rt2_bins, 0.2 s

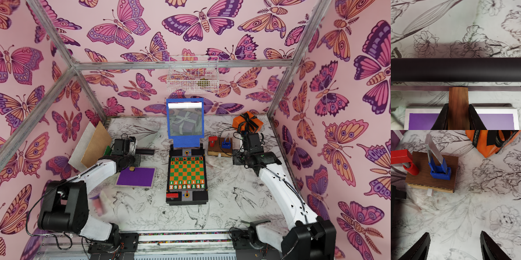R 316 -267 178, 57 0 -82, 0 -100 0, 60. L 375 269 69, 55 -4 -84, -8 -100 0, 22. Camera -93 -46 888, 63 -1 -78, -2 -100 -1

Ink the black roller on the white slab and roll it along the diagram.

0 128 128 128 128 128 128 90 111 129 128 128 132 128 225
